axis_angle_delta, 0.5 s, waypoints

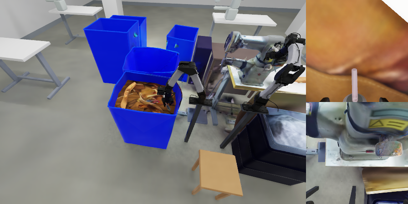R 278 -276 314, 50 0 -87, 1 -100 1, 92. L -13 531 -96, -1 -1 -100, 47 -88 1, 53. Camera -918 494 951, 65 13 -74, 19 -98 -1

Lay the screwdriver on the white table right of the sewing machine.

right position: 0.0 0.0 0.0
left position: 0.0 -0.2 -1.0; rotation: -0.89 -0.31 0.34 0.6; gripper: 5.3
